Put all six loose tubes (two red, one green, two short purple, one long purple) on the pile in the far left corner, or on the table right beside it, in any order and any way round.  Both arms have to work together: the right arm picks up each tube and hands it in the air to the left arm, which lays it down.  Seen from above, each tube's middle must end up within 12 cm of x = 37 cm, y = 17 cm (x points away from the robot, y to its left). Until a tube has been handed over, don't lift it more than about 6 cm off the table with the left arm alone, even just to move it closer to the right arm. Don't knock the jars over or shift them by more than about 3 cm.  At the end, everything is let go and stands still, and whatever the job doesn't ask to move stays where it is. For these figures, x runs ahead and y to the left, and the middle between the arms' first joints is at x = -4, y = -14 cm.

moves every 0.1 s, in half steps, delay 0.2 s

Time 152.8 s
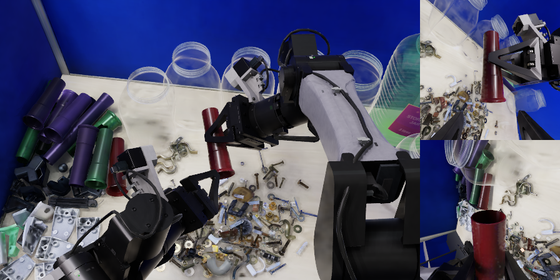C558 R499665356425566506565571525030 L495659327544536582568427496063

hold
hold
hold
L513504519502502502500
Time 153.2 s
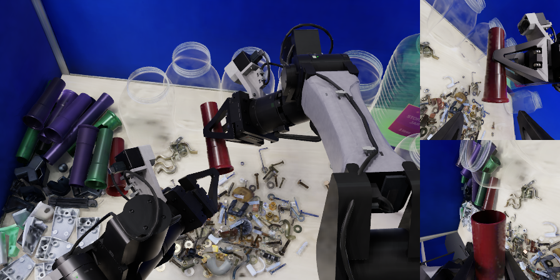C558 R498662356424565508564571528030 L495658327544534583566425496063

L525508539504504501500
L537514554504506503500
L542516559507510505500
L543504549510512501500
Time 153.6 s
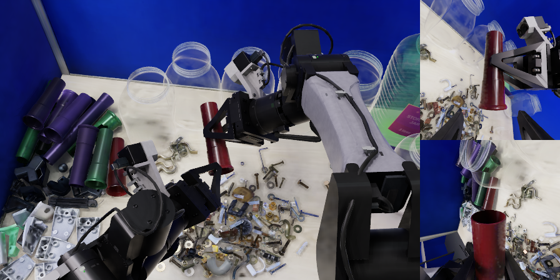C558 R498662356424565508564571528030 L496658329543533584566425496063

L540494543512512498500
L529488524510510497460
L518488514508510497460
L505494505504506501460
